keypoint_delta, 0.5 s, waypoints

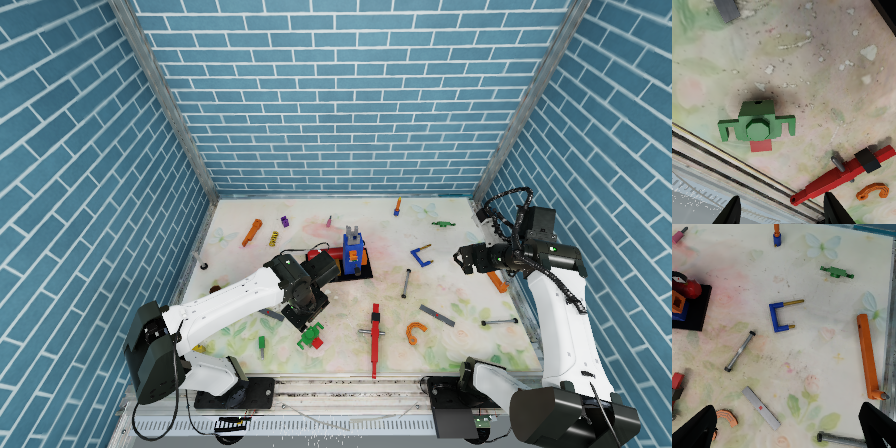R 357 604 401, -14 80 59, 97 1 23, 94. L -71 719 280, 10 99 4, 67 -10 73, 52. Camera 861, 0 77 64, 100 1 0

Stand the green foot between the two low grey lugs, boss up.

L503523489473509485478495492
